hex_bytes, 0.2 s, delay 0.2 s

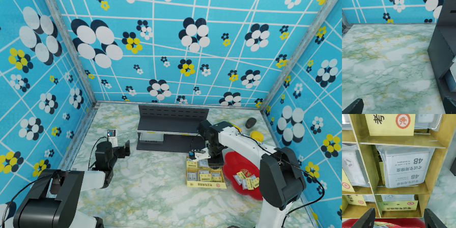R 231 731 355, 19 98 -2, 4 1 100, 57. L -244 715 448, 1 40 92, 100 -1 -1, 93. Camera 797, 2 74 67, 100 -3 0

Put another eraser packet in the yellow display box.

7D07F476180A7FD83F65A800800800800800800000
